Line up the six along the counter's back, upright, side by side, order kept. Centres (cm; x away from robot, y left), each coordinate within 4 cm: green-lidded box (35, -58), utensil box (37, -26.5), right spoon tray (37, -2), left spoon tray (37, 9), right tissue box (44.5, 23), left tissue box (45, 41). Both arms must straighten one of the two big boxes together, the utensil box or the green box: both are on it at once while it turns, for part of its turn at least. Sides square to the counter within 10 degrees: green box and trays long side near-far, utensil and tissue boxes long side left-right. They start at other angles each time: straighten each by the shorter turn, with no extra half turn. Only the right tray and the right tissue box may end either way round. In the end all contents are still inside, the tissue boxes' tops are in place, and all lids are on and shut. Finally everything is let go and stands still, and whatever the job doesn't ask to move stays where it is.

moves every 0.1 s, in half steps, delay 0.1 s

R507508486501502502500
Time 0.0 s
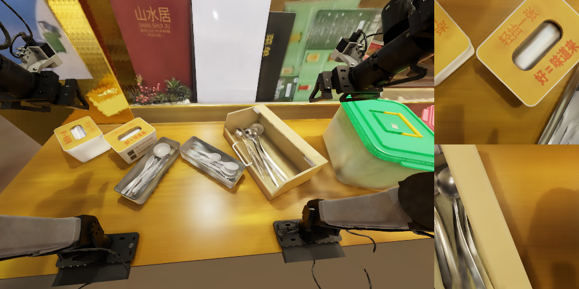C549 R578558345494587549600503508092 L401560333497590544600499509092

R514516473503506503500
R528530446508510504500
R537530426517512504500
R542534409525514505500
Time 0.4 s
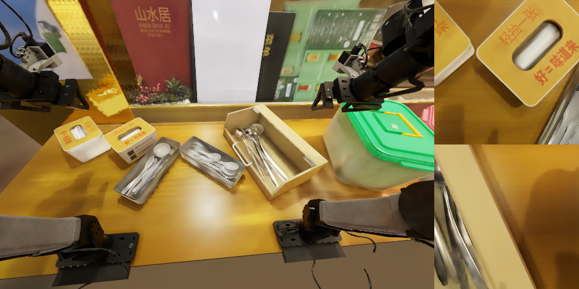C549 R582564339496589545600505501092 L401560333497590544600499509092

R543538408528512506500
R538538423527506504500
R530536436525500503500
R522532451526492500500
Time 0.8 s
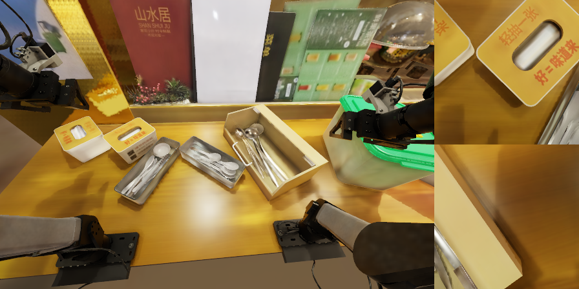C549 R594574319503585553598509481092 L401560333497590544600499509092

R519530456526488500500
R513530459526486497500
R508530460524484498500
R507536458526484497500
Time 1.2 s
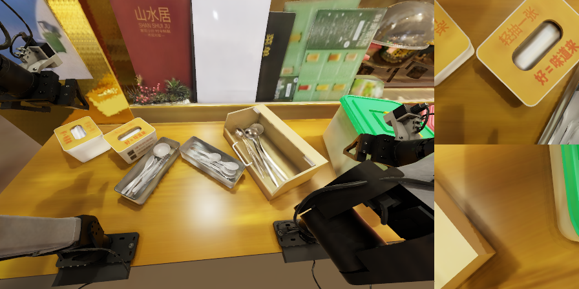C549 R602581310508581558596509474092 L401560333497590544600499509092

R508536460529484497500
R524550454533488496500
R540558451537488495500
R563568454542490489500
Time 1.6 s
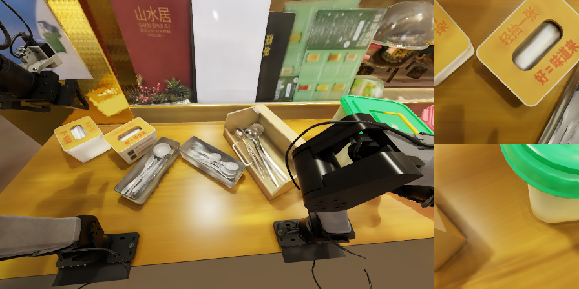C549 R611592296511576564594512469092 L401560333497590544600499509092

R581570460548490479500
R602572476547490469500
R617570485548492464500
R618560499545494460500
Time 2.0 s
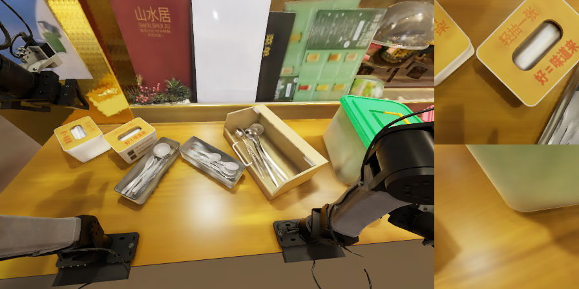C549 R621606290508563577595519474092 L401560333497590544600499509092

R616554509542496463500
R609536514538498464500
R605526520535498466500
R583514525532498473500
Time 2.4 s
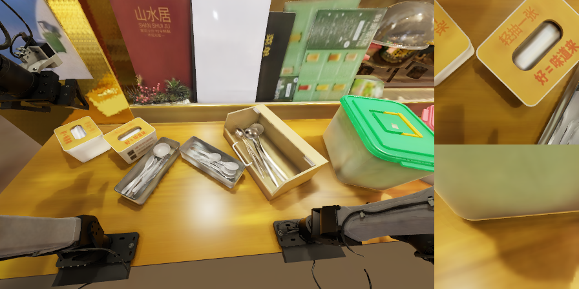C549 R638621289511547588597512481092 L401560333497590544600499509092

R568508527529500479500
R545492520524502485500
R528482516520502489500
R516476510516504494500
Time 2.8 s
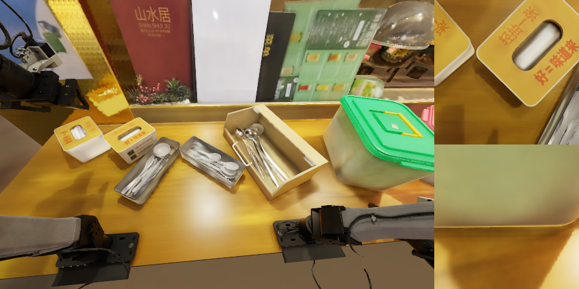C549 R645625291513541590598506484092 L401560333497590544600499509092

R510476510516504497500
R509478511516502500500
R506478511514502501500
R503482510513502503500
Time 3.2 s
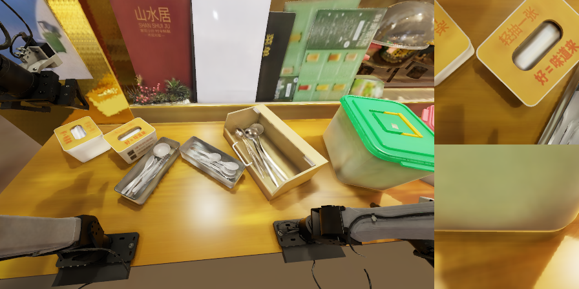C549 R647624292515538591599502483092 L401560333497590544600499509092

R498484510511502507500
R495490507508502506500
R495494504505500506500
R496498501
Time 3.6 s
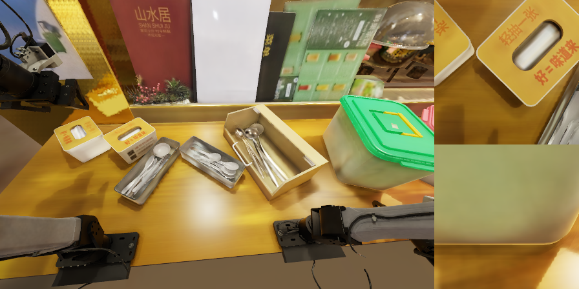C549 R647622293515534593598504482092 L401560333497590544600499509092

hold
hold
hold
hold
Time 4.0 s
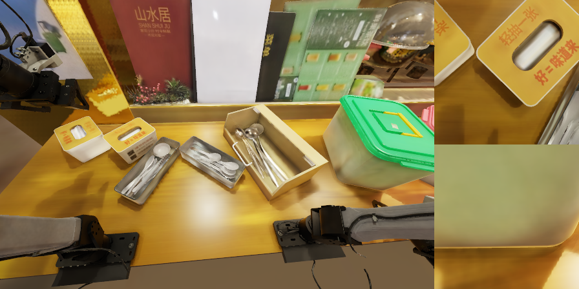C549 R646622293515533593598506483092 L401560333497590544600499509092

hold
R498502517495498497500 L517504499499504496460
R497502534491496492500 L534508498498508491460
R495506553495498488500 L567516494496516483460
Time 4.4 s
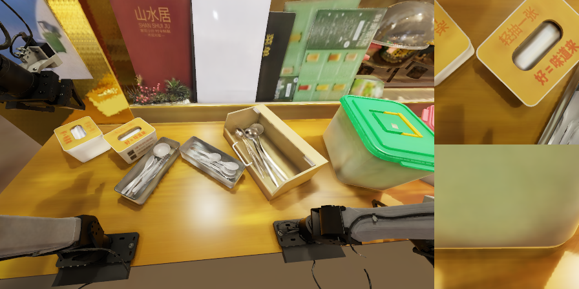C549 R646622295513534593599506484092 L402560333498590544600499509053

R501502561501504486500 L602524492494524474460
R516500554504508483500 L638528485492530465460
R529498548507510484500 L660526480494534458476
R541490544504508483500 L671522479495536453495
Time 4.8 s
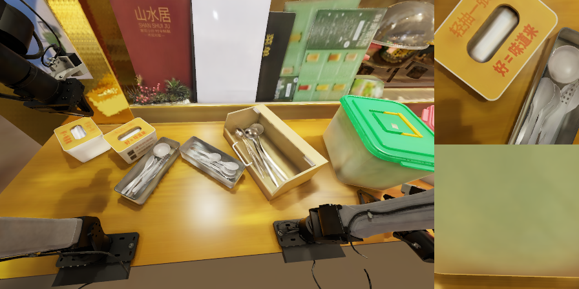C549 R642625305511533594599507486092 L416566332511592538599489496003

R544482544503506482500 L674520482495534450500
R547470544504500479500 L672518486494534448500
R545462546508496478500 L676518488494534448500
R547460557508490475500 L674516489494536445500
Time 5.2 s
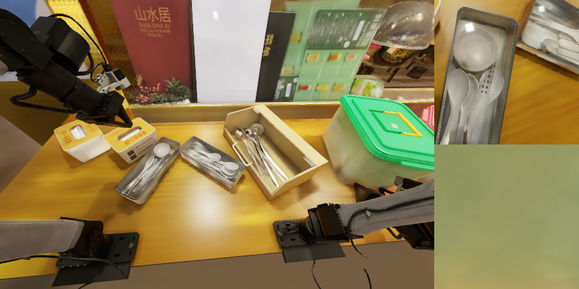C549 R645626312512532594599508485092 L445572328539588526591467475000

R547458573508484472500 L679516491494536445500
R546460584510480474500 L678518494491536445500
R547462588510480474500 L680520495490538444500
R541468588511480478500 L680518495490540444500
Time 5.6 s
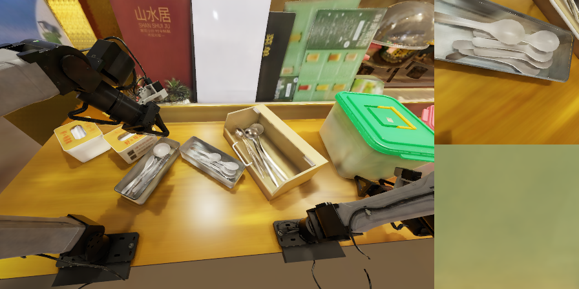C549 R650624321506532595600504492092 L470578326561578511575447461000

R537470589509480480500 L680516495490540441500
R533472587508482481500 L681512494490542441500
R530472587508482481500 L681512491492544439500
R523474572509486482500 L679512491492546439500
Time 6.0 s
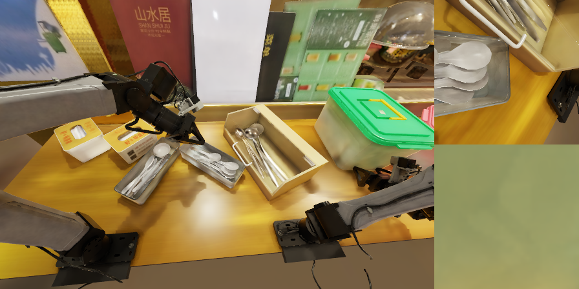C549 R653624331500531595600503499092 L493585325576565495556431454000

R518476557507488484500 L675514486492548439500
R515476537507492484500 L658508487492544442500
R514476530507494484500 L642496490494542443500
R510490515504498489500 L613474496499534449500
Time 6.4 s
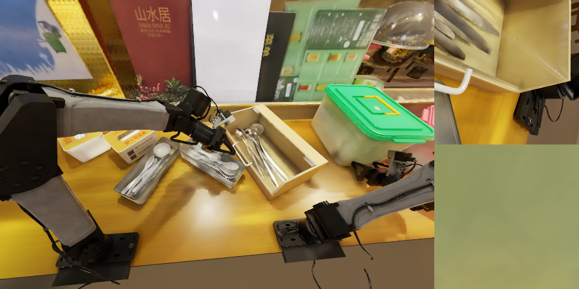C549 R654624336496531595600503503092 L517596324584547475532418453000

R508506504499502493500 L590462496503530453500
R505504488498504494500 L556458493503522466500
R504502473498504494500 L534460491503518475500
R497498458498508494500 L518466490502514483500
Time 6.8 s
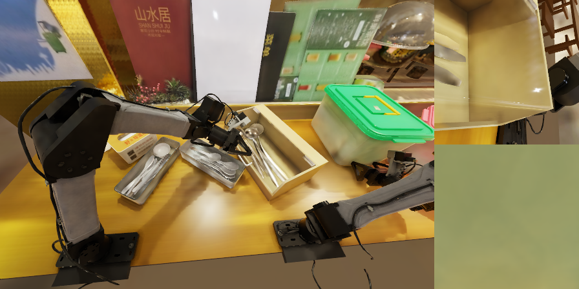C549 R654624336496531595600504503092 L528596325588533466513414451000

R492490447498512494500 L514474489503512487500
R482478437496514493460 L512480490501510489500
R472460435497516490460 L511484491501510492500
R458438433493516485460 L509488492499508493500
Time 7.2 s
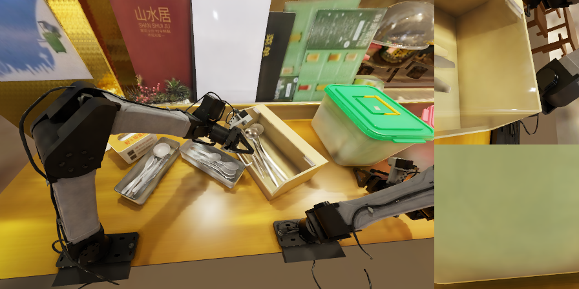C549 R651625327500533594600508497053 L529593324589529464508414450000

R444430432490518485460 L506492492499506496500
R426422447484516487460 L502498493
R414424462478512489476
R404428491474508490494
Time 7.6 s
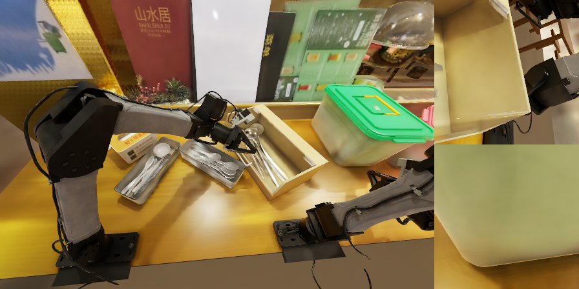C549 R640611319509535593599503489000 L530592323588527461505414450000

R400436507472506494500 L500504503
R393448533467502498500
R394454548466500499500
R406468556466502502500
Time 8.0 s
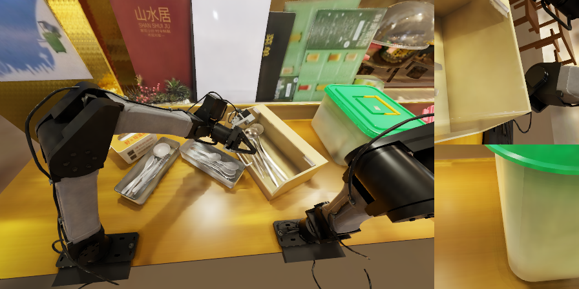C549 R624599324508543590600494495000 L530592323588527461505414450000

R423478555467506501500
R446484557467510498500
R467476561471512490500
R479464572476512481500
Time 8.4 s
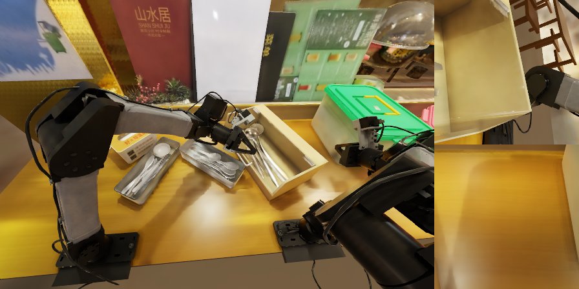C549 R602596337493560580599498511000 L530592323588527461505414450000

R482458579481512477500
R478464596480510475500
R476468610480508472500
R473472625480502470500
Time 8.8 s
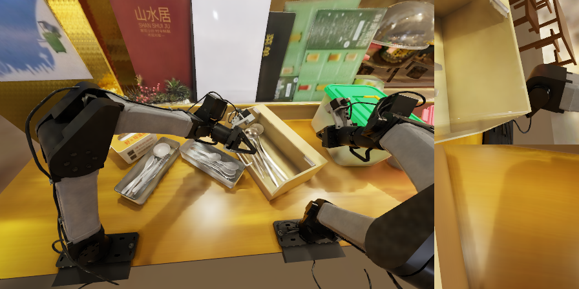C549 R589594351487572568597494524000 L530592323588527461505414450000

R473474634483500467500
R473480634485498466500
R468484632488494466500
R471490622491492466500
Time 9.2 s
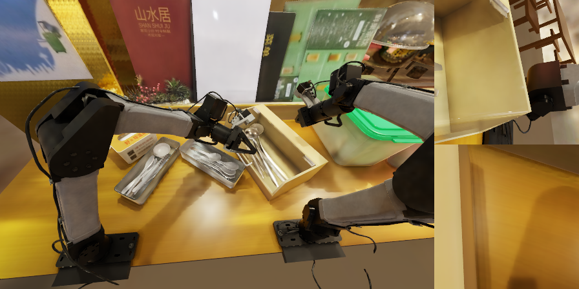C549 R577595371487584553591489540000 L530592323588527461505414450000

R474494614492492468500
R477496601493490469500
R481498593494488471500
R490496576498490473500
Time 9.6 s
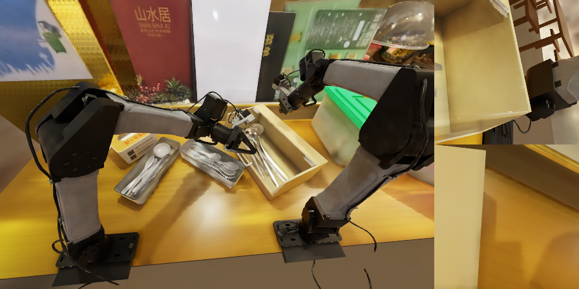C549 R568597385488589544586487550000 L530592323588527461505414450000

R498496561501494476500
R510490538505500481500
R518484529509504482500
R525482524511506485500
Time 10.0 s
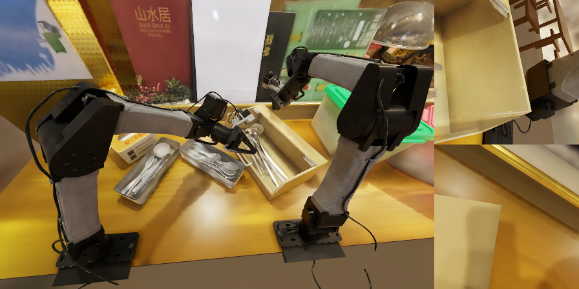C549 R564600391490592537581486557000 L530592323588527461505414450000

R523480528514506486500
R523480531515506487500
R521478532515506487500
R518480532515506490500
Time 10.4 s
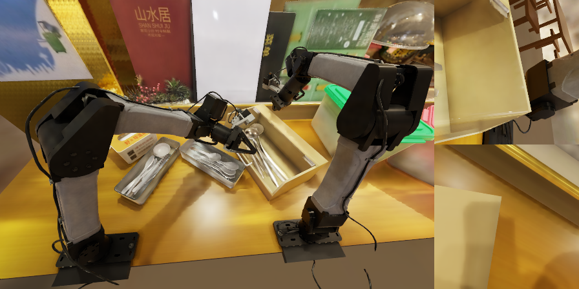C549 R565599391492593537581484557000 L530592323588527461505414450000

R513484528515504493500
R508490522512502495500
R504494515509502498500
R501498507
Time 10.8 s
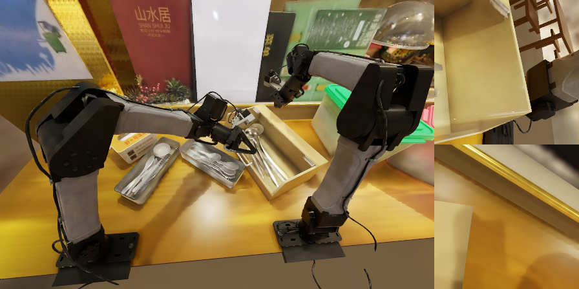C549 R567597394497591542581478554000 L530592324588527461505414450000

hold
R497504497
R498506494
R499506493
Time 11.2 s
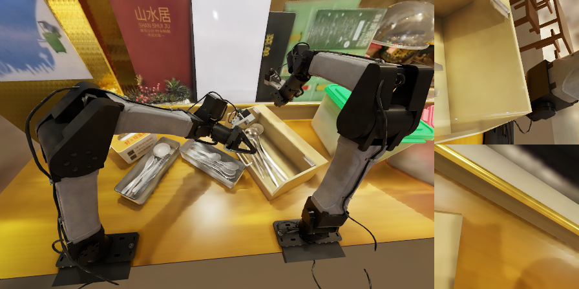C549 R567596396497590544581476554000 L530592324588527462505414450000

R499506493
R498504494
R499500496
R499500496
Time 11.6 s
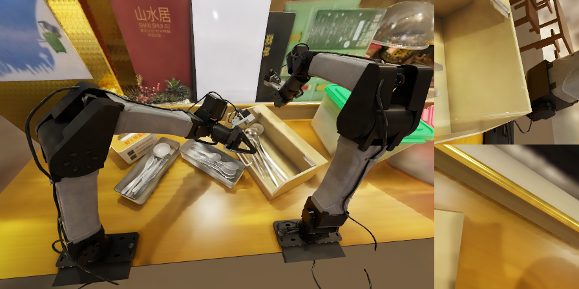C549 R567597395497590543581477554000 L530592324588527462505414450000

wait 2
R499496498
R499496498
R504512502501498502500 L496510498
R508528506 L492520496
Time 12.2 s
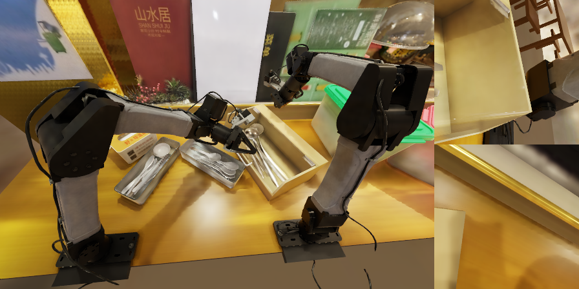C549 R567598395497590543581477554000 L530592324588527462505414450000

R512542511503498503500 L491538495
R515544519504496505500 L488554492
R513542525504496505500 L495568494
R513544525504498505500 L503570497
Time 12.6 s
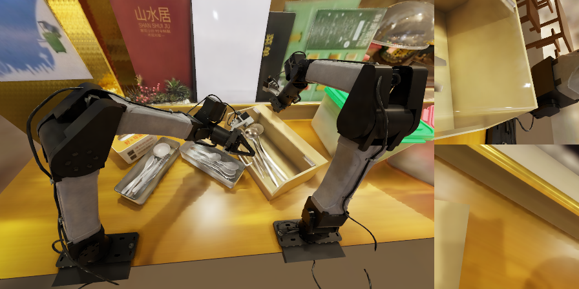C549 R568603394497591542581477555000 L529596323588528461506413451000

R496542517 L517554504
R479538506499498506500 L526538510
R463526499498494507500 L534516513506496495500
R452520498496490508500 L541494515511492491500
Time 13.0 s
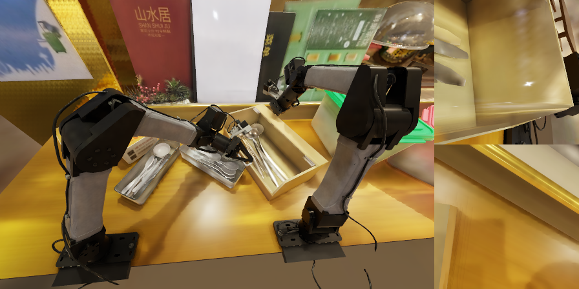C549 R568608395497590542581477555000 L531606325588529462509412453000

R441522491492482509500 L544474513515484487500
R437526487489478512500 L543466511519480485500
R433532475483474514500 L544460516519472482500
R415540466478464518500 L542454520522468479500
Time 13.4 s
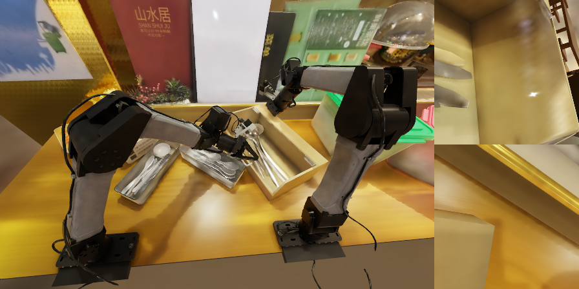C549 R565608395496590542579477557000 L535604326590528467509413451000

R395546454472454520500 L554440525525456477500
R375552445468444521500 L562430532527446476500
R353558434462430523500 L569426534522430477500
R337564424457418523500 L570426538517418476500
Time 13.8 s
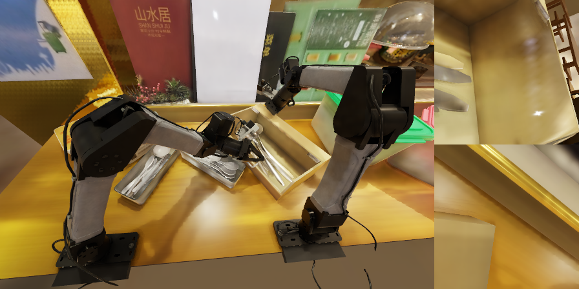C549 R561607397493590544573474564000 L542604325594527479513414450000

R334570414451408522500 L573428551511408476500
R335574400447404523500 L571430568507404476500
R348576394444406523500 L564440590505404478500
R365578389440410521500 L559448610505406481500
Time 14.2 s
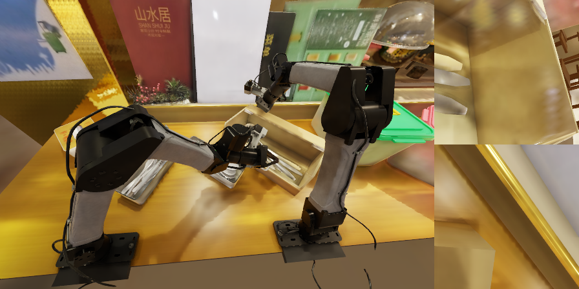C549 R546606400480590539545473585000 L556602323595527513530415456000

R385578388438422519500 L542460618504416483500
R402576387439432517500 L521474620504424486500
R421574384439446514500 L498488605501438492500
R428572383440456513500 L490514573499456498500
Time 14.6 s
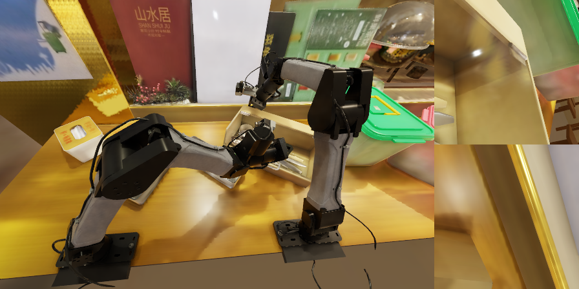C549 R538607401471590531524475594000 L565596334590520540535414463000

R435572383442466511500 L487520544497472503500
R442570385442474511500 L488516530498482501500
R447540451469480510500 L495552481493502511500
R453508515496484508500 L503586438487518519500
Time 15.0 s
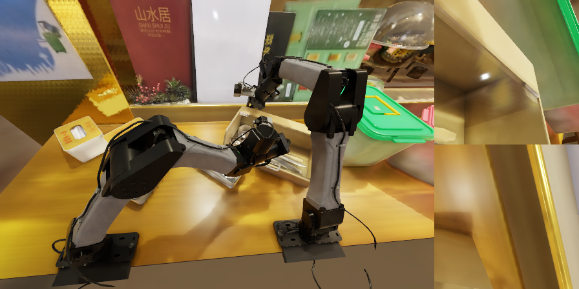C549 R536607401469591527516477596000 L565596339585519550538413468000

R453508515498486510500 L503584441487516519500
R465508505496488508500 L496584451487514519500
R484508493492492506500 L494582455488512520500
R487510490491494508500 L494582461488510520500
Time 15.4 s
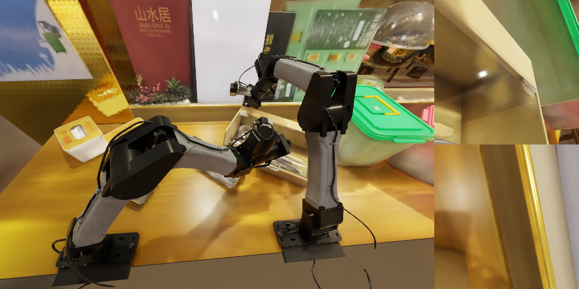C549 R531607403467590527512476596000 L565596338586519548537413468000

R487512490491494508500 L492582462489510522500
R487512490491494508500 L492580462489510522500
R490512490491496505500 L493578467491508520500
R494508492493496504500 L492576471491508520500
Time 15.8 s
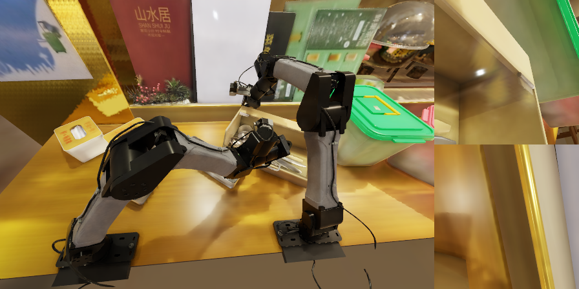C549 R530608403464590526511477597000 L565596337586518547536412468000

R497506490494498502500 L492576471491508520500
R498506491 L492576471489508522500
R500506490 L493574475489506522500
R500506490 L492572481491504523500
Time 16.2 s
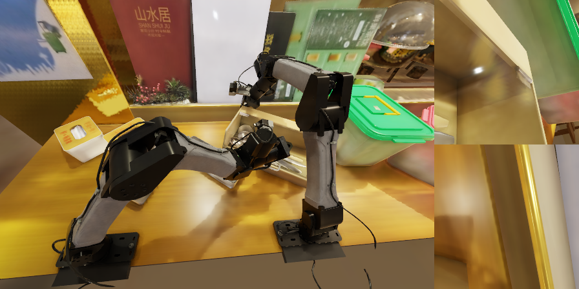C549 R530608403463590525511477597000 L565597335587518545535412468000

R500506490 L490570488492502522500
R500506490 L491568489491502520500
R500506490 L491568489492502522500
R500506490 L491568492491502520500
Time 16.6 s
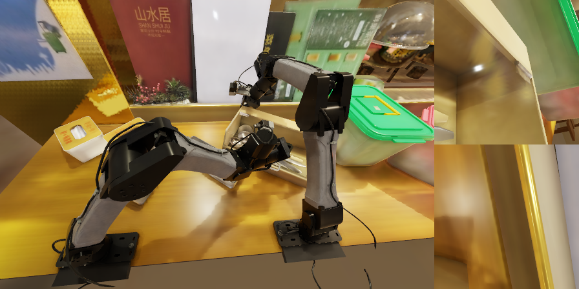C549 R530608403463589525511477597000 L565597334587518545535412468000

R501506492 L491568492491502520500
R501506492 L490568490491502520500
R501506492 L490568490492502522500
R501506492 L491568492492502522500
R501506492 L491568492491502520500
R501506492 L491568492491502520500
R501506492 L491568492492502522500
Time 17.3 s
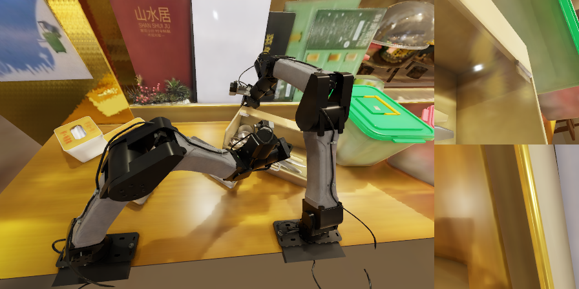C549 R529608403462589525511478597000 L565597334587518545535412468000

R500500500500500500500 L500500500500500500500
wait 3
L491492495501502502500
L480478491503502503500
L465470492508506506500
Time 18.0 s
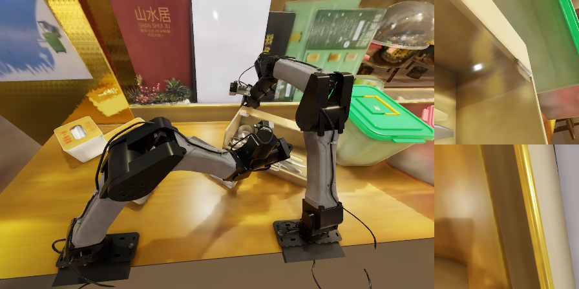C549 R529608403462589525511478597000 L565598333588519544535412467000

L455458498515508509500
L449448508520510509500
L446436516525512508500
L441418525529512504500
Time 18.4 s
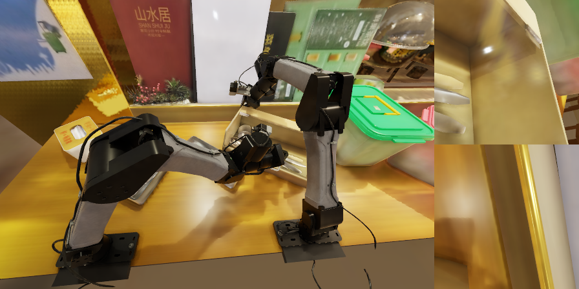C549 R529608403462589525511478597000 L560601327589528536541416464000

L435388540534512498500
L423338551546520490500
L414306553557530487500
L391304566564542489500
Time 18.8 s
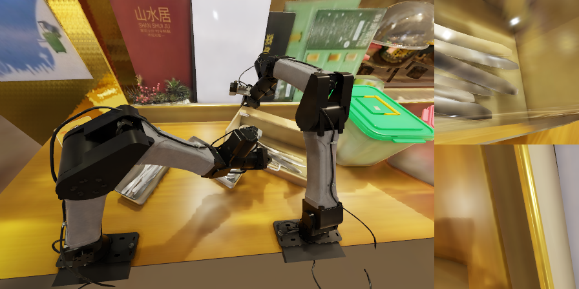C549 R529608403462589525511478597000 L547606328586543528551426456000

L374322577567552497500
L366360586565558504500
L366388589563562508500
L381408592559566503500
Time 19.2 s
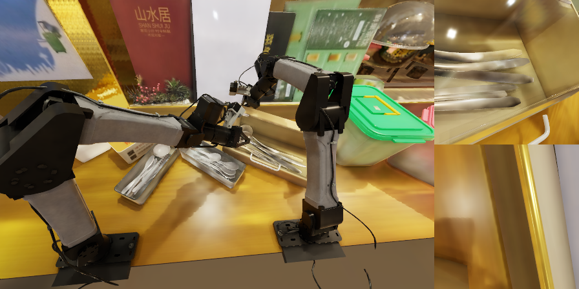C549 R529608403462589525511478597000 L522596341586549513543441432000

L388420594557568500500
L403460593549566496500
L411504584537562498500
L427530565529556494500
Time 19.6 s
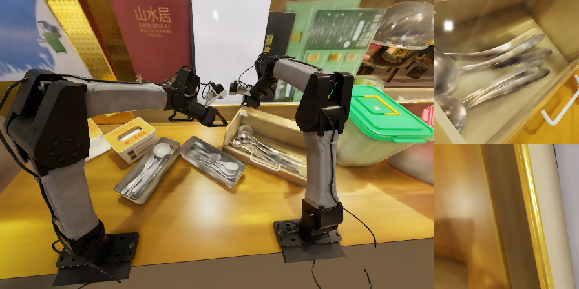C549 R529608403462589525511478597000 L507593355586551498526453416000

L438536556525552490500
L455522540524542485500
L468508534523534481500
L479482522522522482500
